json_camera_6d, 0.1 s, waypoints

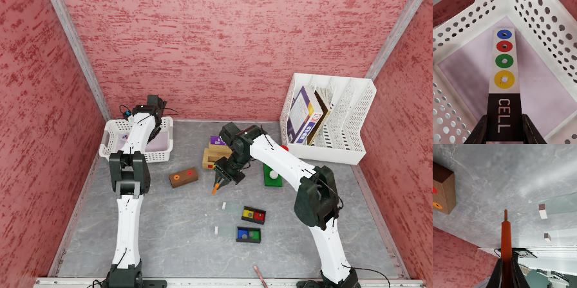R 6 146 861, -49 72 50, 72 65 -23, 12. L -313 -22 1047, -45 34 83, 52 -66 55, 38. Camera 884, 2 -64 -77
{"right": {"position": [0.006, 0.146, 0.861], "rotation": [0.485, -0.247, 0.839, 0.723, 0.653, -0.226], "gripper": 0.012}, "left": {"position": [-0.313, -0.022, 1.047], "rotation": [-0.729, -0.673, -0.123, 0.515, -0.659, 0.548], "gripper": 0.038}}

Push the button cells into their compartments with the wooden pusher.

{"right": {"position": [0.005, 0.146, 0.861], "rotation": [0.483, -0.246, 0.840, 0.725, 0.651, -0.225], "gripper": 0.000}, "left": {"position": [-0.309, -0.018, 1.048], "rotation": [-0.726, -0.678, -0.115, 0.520, -0.650, 0.555], "gripper": 0.000}}
